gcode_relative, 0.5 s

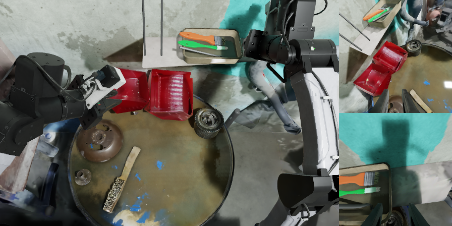R 492 -274 344, 74 10 -66, -5 -98 -19, 38. L 313 85 348, 50 -65 -57, -86 -47 -22, 20. Camera -3 -22 855, 48 -4 -88, -1 -100 3

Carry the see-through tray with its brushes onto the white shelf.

T1 G91 G1 X-4.9 Y-1.5 Z2.4 A0.1 B-0.2 C-0.1 S38.1
T2 G91 G1 X0.0 Y0.0 Z0.0 A0.0 B0.0 C0.0 S20.3
